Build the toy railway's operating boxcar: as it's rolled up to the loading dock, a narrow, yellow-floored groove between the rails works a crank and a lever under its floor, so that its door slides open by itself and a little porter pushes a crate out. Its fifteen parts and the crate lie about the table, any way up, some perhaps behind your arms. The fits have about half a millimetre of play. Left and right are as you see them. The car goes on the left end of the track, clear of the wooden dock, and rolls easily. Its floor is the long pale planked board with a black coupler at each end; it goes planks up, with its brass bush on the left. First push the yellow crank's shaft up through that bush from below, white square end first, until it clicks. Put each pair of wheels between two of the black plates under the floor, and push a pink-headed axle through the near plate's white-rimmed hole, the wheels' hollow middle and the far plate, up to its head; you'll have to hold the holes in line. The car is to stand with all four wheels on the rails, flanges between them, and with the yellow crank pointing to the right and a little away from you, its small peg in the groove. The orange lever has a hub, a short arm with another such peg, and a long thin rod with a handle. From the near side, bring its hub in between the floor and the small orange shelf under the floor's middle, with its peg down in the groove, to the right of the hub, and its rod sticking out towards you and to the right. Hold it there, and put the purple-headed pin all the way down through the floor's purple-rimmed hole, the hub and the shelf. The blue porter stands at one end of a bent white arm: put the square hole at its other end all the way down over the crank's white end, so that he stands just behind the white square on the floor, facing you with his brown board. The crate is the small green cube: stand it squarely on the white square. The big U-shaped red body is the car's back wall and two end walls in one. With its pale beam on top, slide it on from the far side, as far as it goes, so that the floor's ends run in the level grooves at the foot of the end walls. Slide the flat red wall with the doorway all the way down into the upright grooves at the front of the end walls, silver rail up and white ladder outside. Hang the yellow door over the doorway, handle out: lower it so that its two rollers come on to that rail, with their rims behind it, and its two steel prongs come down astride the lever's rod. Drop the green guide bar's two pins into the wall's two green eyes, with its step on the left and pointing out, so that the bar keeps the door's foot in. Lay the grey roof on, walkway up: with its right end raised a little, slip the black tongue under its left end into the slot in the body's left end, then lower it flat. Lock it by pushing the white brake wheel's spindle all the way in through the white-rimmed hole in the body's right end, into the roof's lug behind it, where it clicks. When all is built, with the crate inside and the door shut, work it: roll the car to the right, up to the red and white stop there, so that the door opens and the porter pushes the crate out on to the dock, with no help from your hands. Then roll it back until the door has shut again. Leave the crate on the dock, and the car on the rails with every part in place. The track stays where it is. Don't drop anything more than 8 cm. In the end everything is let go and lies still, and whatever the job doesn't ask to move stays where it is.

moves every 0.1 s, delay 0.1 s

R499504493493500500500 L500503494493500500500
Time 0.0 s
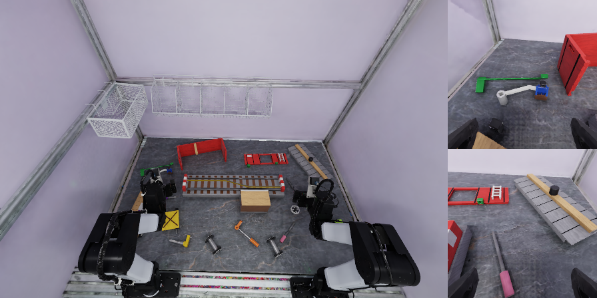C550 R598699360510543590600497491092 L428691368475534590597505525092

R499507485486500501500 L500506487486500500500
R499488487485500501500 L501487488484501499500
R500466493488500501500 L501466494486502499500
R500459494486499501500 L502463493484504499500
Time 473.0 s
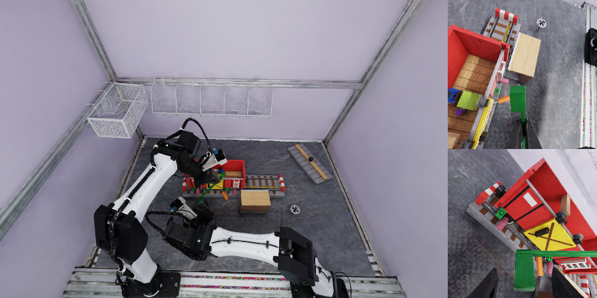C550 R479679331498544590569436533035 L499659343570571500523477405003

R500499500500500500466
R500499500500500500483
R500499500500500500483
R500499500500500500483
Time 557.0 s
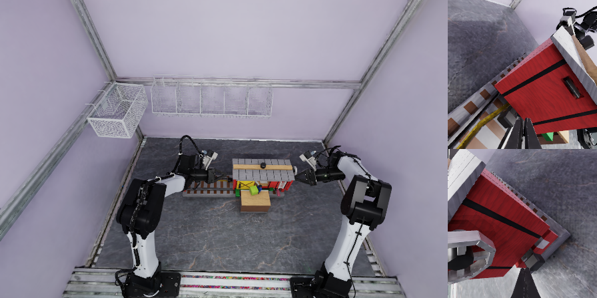C550 R582688364414549514547564561000 L506685367593532520537430440008

R486500504503500499500 L483469461502485528525
R483498503502500499500 L488470453506481533532
R481491503503500499500 L486482450506478535520
R485486505506500499500 L469505450504474535531
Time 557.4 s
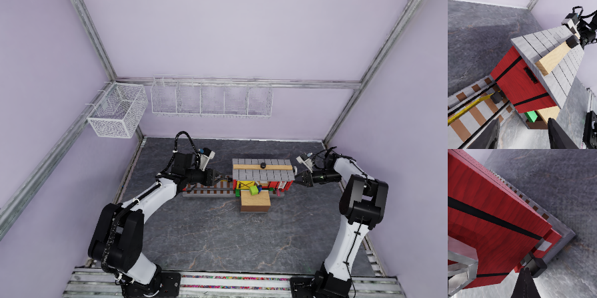C550 R577692364414550512546566559000 L503669355578550538562449440057

R490485508507501499500 L454519454503470535521
R488487508507501499500 L441526456505468533522
R483487506506501500500 L435526457509468531512
R478487504506500500500 L436527464510472527507
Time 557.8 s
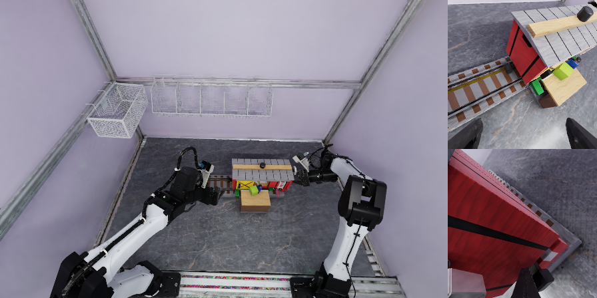C550 R575691365415550513547564560000 L494671342554562557583473451086

R475486505506500501500 L440528471509476524500
R475486505505500501500 L452525482506482518500
R476486505505501501500 L463522486503487513500
R477485506506501501500 L475515492501491509500
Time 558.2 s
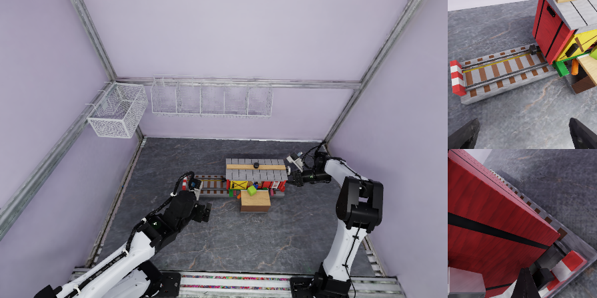C550 R568692364415551512547564560000 L480676334530563572594495465089

R477485506506501501500 L483511494500494506500
R477484507506501502500 L488509496499496504500
R477484506506501502500 L489509495498497503500
R477484506506501502500 L490509495498497503500
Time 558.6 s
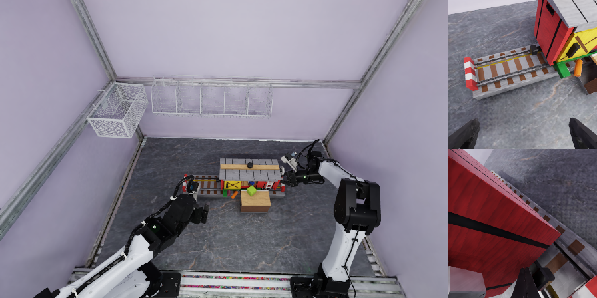C550 R560692364415551513547564560000 L477677333525562574595499469089

R477484506506500502500 L490510495498497503500
R477484506506500501500 L491508495498498502500
R476484506506500501500 L494506497
R476484505506501501500 L497502498
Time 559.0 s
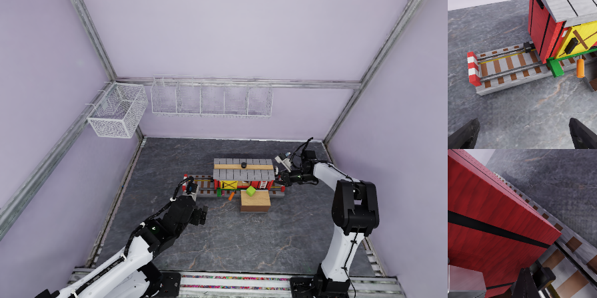C550 R554691364415551512547565560000 L476679332522564574596501471089

R477484506506501501500
R477484506507501501500
R477484507507501501500
R477485506507501501500
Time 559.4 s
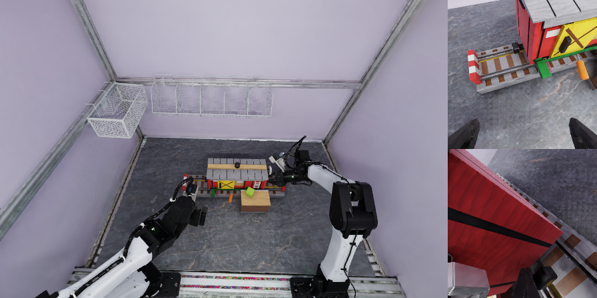C550 R547691364414550512547566559000 L475680332522564574596501471089

R477484507507501501500
R477484507507501501500
R477484507507501501500
R477484507507501501500
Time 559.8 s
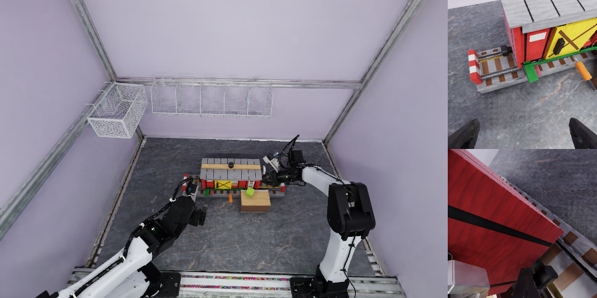C550 R540691363414550511547566559000 L475680332522564574596501471089

R477484507507501501500
R477484507507501501500
R477483507507501501500
R478484506507501501500
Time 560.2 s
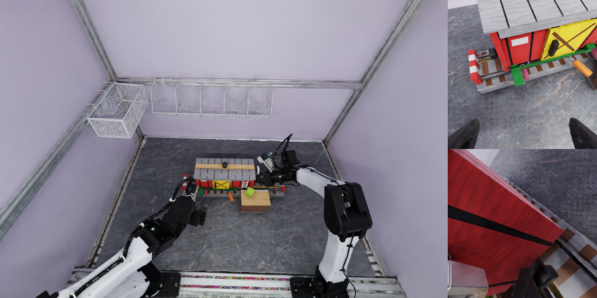C550 R534691363415551511547566559000 L475680332522564574596501471089

R479484505506501501500
R481484505506501502500
R483484506507501502500
R484484507507501502500
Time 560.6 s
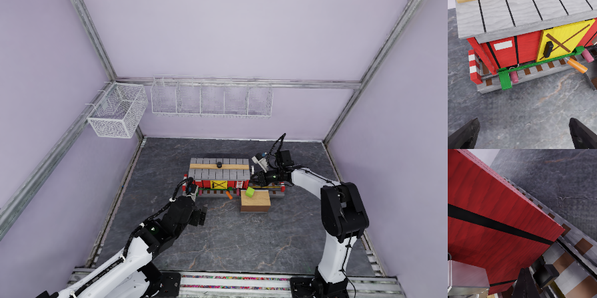C550 R528691363415551510547567558000 L475680332522564574596501471089

R485484507507501502500
R485485506507501502500
R486485505507500502500
R490485506507500502500
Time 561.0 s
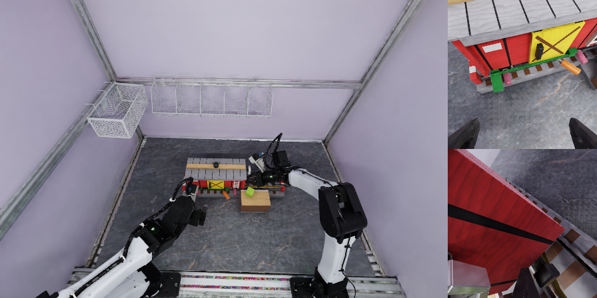C550 R525691363415551511548567557000 L475680332522564573596501471089

R493485506507500502500
R495485507507500502500
R495485507507500502500
R495486507507500502500
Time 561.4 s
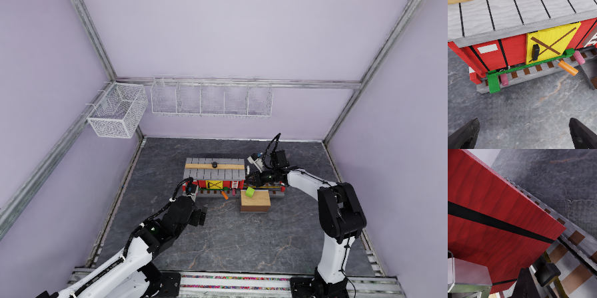C550 R524691362415551510547567557000 L475680332522564573596501471089

R495486507507500502500
R496486507507500502500
R496487506506500502500
R498488505505500501500
R499491503503500501500
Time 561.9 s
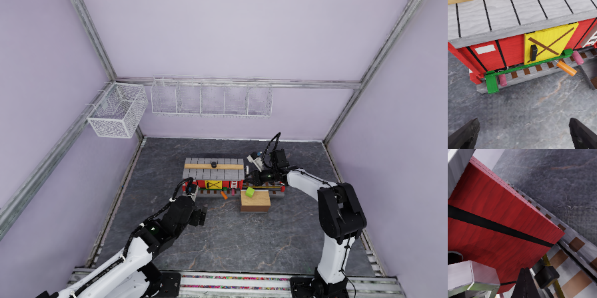C550 R523689364414550513547565560000 L475680332522564573596501471089

R499495502
R500498501
hold
hold
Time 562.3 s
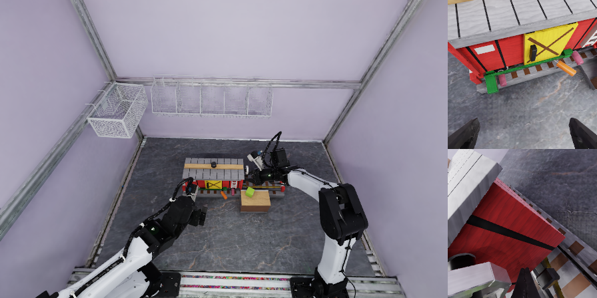C550 R523688364414550514547564561000 L475680332522564573596501471089

R510501499498500500500
R521503497496500499500
R531503495495500499500
R537502495495500499500
R541497492494499500540
R540492488493498500540
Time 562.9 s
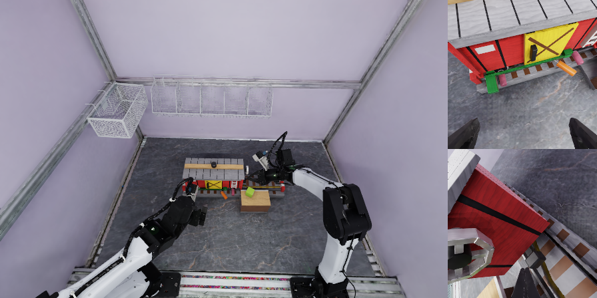C550 R530688364415551514548565558008 L475680332522564573596501471089

R538484492497498501540
R535479496501497501540
R526481498503497501540
R518487498503497501524
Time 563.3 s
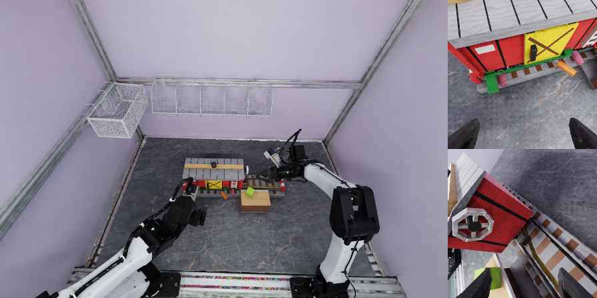C550 R542683366415551515549564559074 L475680332522564573596501471089

R509496493500497501508
R505500492498498502500
R504501493497499502500
R504501494497499502500
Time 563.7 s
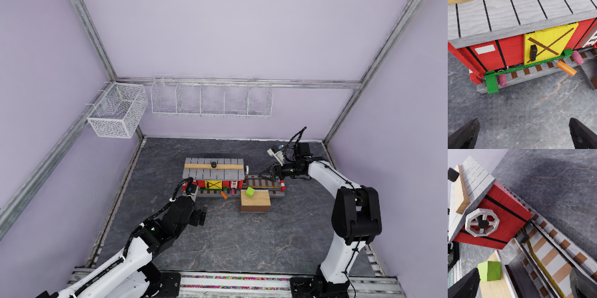C550 R544680366415551516548562562089 L475680332522564573596501471089

R504501494497499502500
R504502494497499501500
R504502496497500501500
R502502497
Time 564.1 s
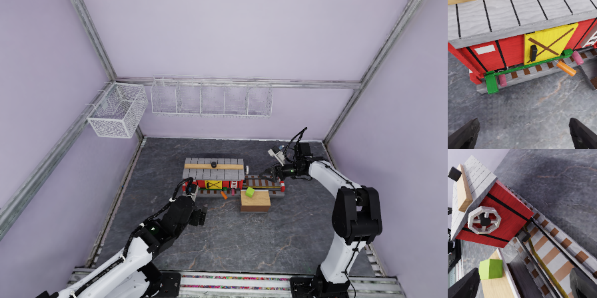C550 R545680365415550515547563562089 L475680332522564574596500471089

R501501498
R500502498
hold
hold
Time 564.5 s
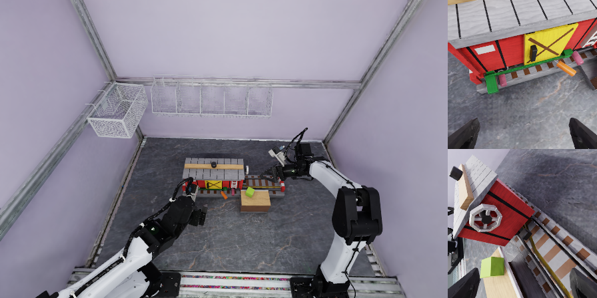C550 R545680364414550514547564561089 L475680332522564574596500471089

hold
hold
hold
hold
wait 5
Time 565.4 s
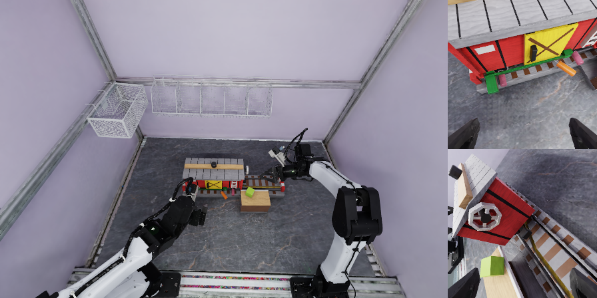C550 R545680364414550513547564561089 L475680332522564574596500471089

hold
hold
hold
hold
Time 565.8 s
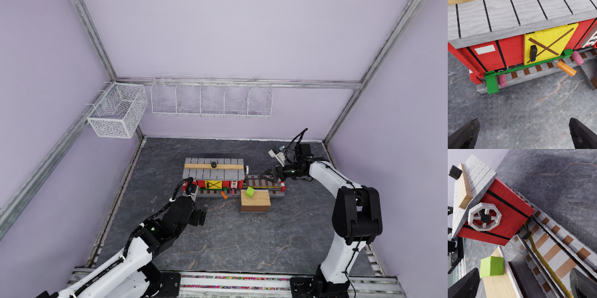C550 R545680364414550514547564561089 L475680332522564574596500471089

hold
hold
hold
hold
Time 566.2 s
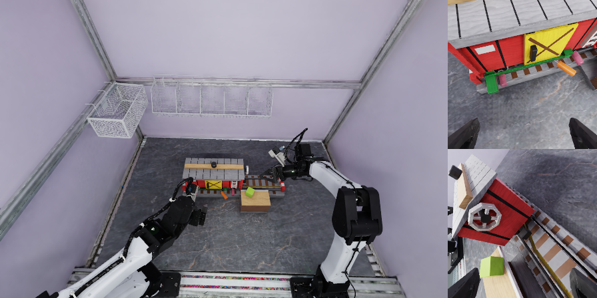C550 R545680364414550514547564561089 L475680332522564574596500471089

done
